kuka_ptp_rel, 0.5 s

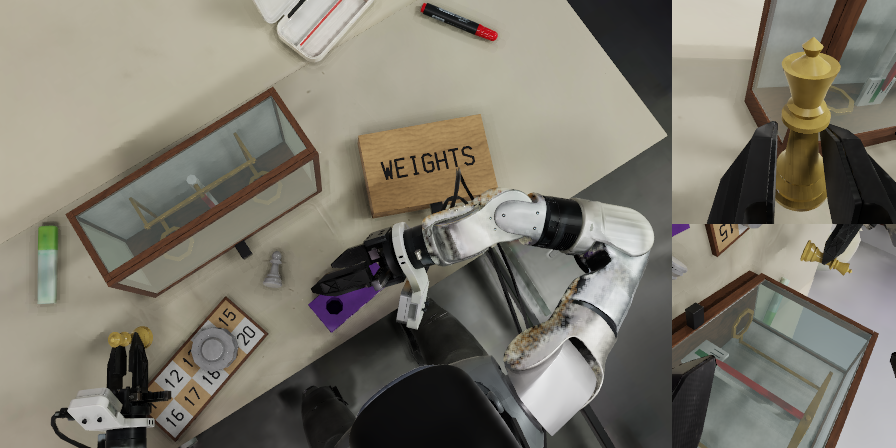R joints -33 -65 21 -34 -32 -33 28, 223 -13 169, 28 86 -42, -21 49 85, 75. L joints 0 37 33 -5 -38 28 -50, 295 255 102, 87 -46 -16, -42 -87 24, 17. Camera 151 26 952, 15 -10 -98, -54 -84 0

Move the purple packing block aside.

R: PTP_REL {A1 0.53, A2 -1.19, A3 2.25, A4 -0.47, A5 12.04, A6 6.20, A7 6.80}
R: GRIP(76.4)
L: PTP_REL {A1 -5.12, A2 -2.29, A3 -0.12, A4 18.88, A5 11.41, A6 -20.19, A7 0.63}
L: GRIP(10.6)
